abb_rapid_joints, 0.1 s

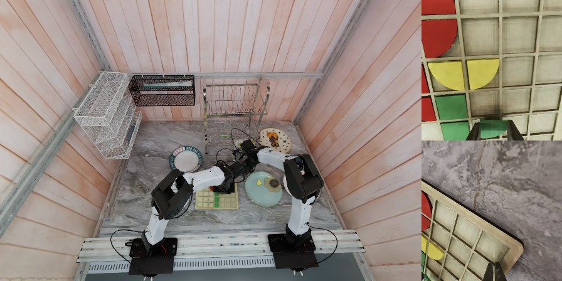R joints 22 113 73 -39 -25 6, 335 -92 19, -2 46 -89, 31 -84 -44, 2. L joints -54 116 82 -48 -3 -50, 243 -20 25, 12 -8 -99, -8 -99 7, 23. Camera -107 68 892, 62 -3 -78, -3 -100 1
T_ROB_R: MoveAbsJ [21.8,113.3,72.7,-38.7,-25.1,5.9], vmax, fine, tool0;
T_ROB_R: g_MoveTo 1.7;
T_ROB_L: MoveAbsJ [-54.1,115.5,81.8,-48.0,-3.2,-50.0], vmax, fine, tool0;
T_ROB_L: g_MoveTo 23.1;

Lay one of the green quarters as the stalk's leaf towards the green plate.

T_ROB_R: MoveAbsJ [22.0,115.2,71.4,-39.5,-20.9,6.0], vmax, fine, tool0;
T_ROB_R: g_MoveTo 1.1;
T_ROB_L: MoveAbsJ [-54.0,115.4,81.1,-48.1,-3.2,-50.1], vmax, fine, tool0;
T_ROB_L: g_MoveTo 12.4;
